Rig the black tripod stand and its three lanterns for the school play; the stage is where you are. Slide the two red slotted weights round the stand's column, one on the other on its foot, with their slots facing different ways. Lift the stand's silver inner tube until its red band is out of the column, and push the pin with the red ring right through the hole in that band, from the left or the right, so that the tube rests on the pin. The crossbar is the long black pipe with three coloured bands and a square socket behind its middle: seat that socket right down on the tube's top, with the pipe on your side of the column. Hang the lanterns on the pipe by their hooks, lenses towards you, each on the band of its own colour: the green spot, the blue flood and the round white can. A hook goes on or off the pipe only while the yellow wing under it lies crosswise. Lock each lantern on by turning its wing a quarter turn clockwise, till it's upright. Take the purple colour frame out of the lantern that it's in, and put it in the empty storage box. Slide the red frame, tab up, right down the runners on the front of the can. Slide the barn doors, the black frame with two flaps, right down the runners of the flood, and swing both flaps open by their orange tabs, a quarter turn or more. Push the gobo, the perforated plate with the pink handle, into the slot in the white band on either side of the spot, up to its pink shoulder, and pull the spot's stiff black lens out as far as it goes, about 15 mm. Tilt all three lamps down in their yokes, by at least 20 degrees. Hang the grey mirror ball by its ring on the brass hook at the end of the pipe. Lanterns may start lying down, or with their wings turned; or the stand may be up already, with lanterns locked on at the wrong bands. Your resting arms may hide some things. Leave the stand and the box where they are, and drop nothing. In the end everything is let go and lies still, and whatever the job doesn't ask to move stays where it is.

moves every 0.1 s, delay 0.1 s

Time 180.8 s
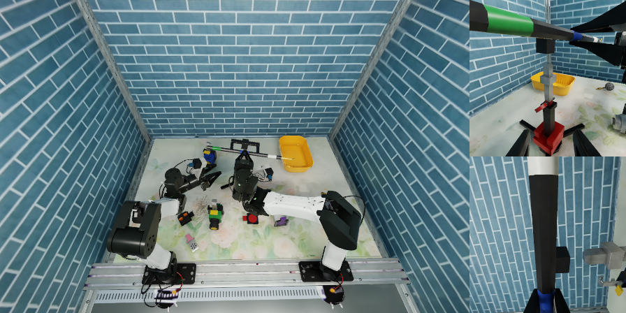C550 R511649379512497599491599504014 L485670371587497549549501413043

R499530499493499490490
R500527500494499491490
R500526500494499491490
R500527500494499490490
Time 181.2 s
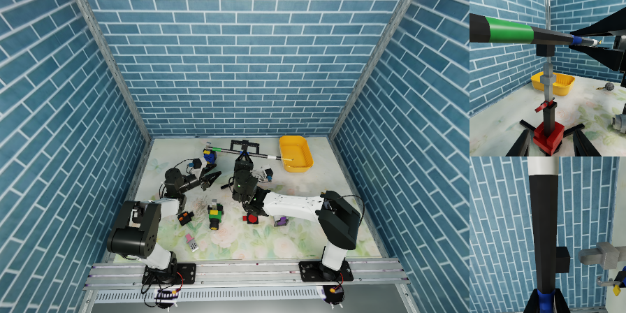C550 R511650379512498599491599504014 L485670371587497549549501413043

R499527499493499490490
R499527499493499490490
R499528499493499490490
R499528500493499489490
R499528500493499489490
R499527500493499489490
R499527500493499489490
R499527500493499489490
R500500500500500500490
hold
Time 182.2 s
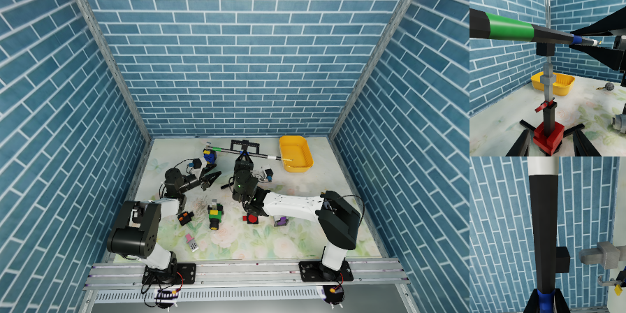C550 R511650379512497599490599504014 L485670371587497549549501413043

hold
R500505500498500497490
R499507501497500496490
R499507500497500495490
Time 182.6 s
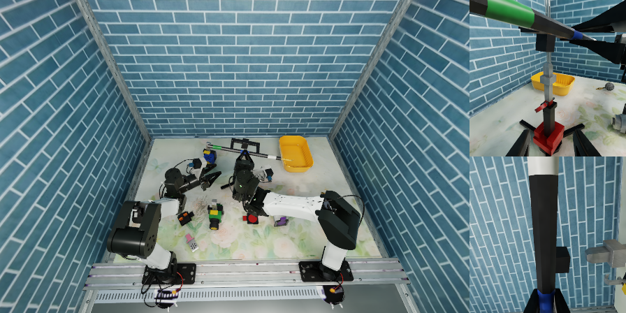C550 R511648379512495599486599506014 L485670371587497549549501413043

R499505500498500497490
R500502500499500499490
R500501501500500500490
hold
R499503500
R499505500498500497490
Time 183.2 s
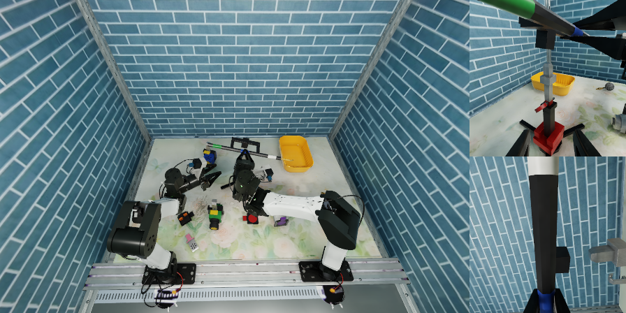C550 R511647379512494599483598508014 L485670371587497549549501413043

R499506500498500496490
R499506501498500496490
R499506501498500496490
R499507501497500495490
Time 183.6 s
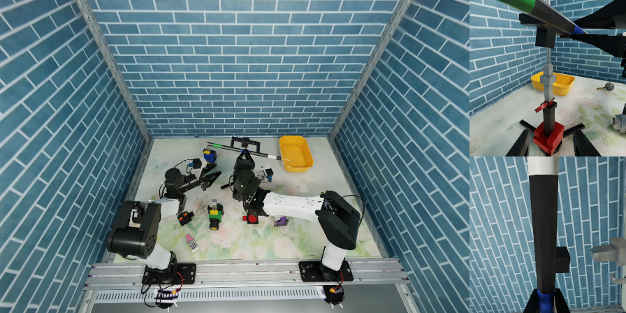C550 R511646378512494599482598509014 L485670371587497549549501413043

R499507501497500495490
R499507501497500495490
R499508501497500495490
R498507500497500495490
R498508500497500495490
R498507500497500495490
R499508501497500495490
R499508501497500494490
R499508501496500494490
R499508501496500493490
R498508501496500493490
R499507501496500493490
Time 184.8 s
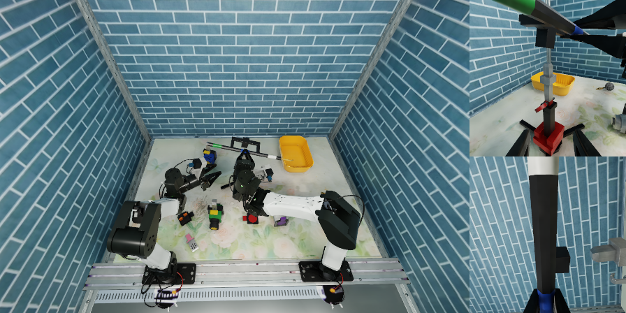C550 R511647379512494599482598508014 L485670371587497549549501413043

R498507500495500493490
R498506500495500492490
R499505500496499493490
R500505500496500493490
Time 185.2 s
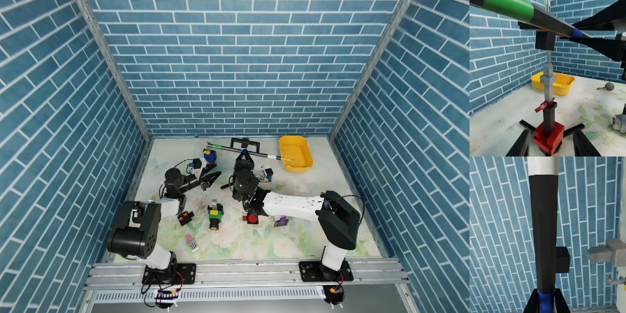C550 R511647379512495599485599507014 L485670371587497549549501413043

R500504500496500494490
R500504500496499493490
R500503500496500494490
R500502500496499494490
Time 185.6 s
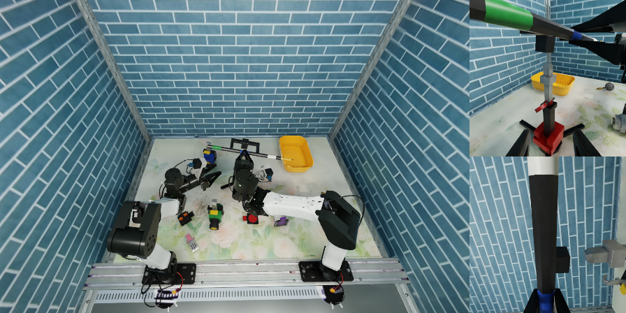C550 R511648379512496599488599505014 L485670371587497549549501413043

R500501499496499494490
R501501499496499494490
R500499499497499495490
R501497499497499496490
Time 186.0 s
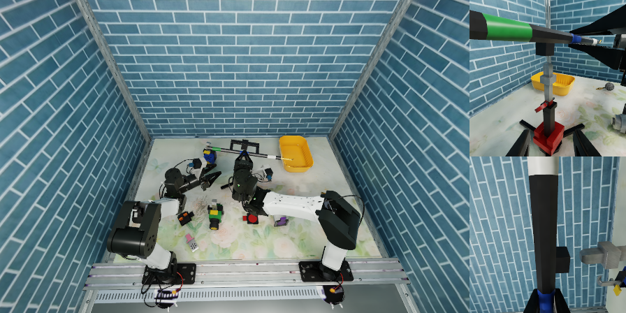C550 R511650379512498599491600503014 L485670371587497549549501413043

R501496499497499496490
R501497499497499496490
R501497498497499496490
R501496498497499496490
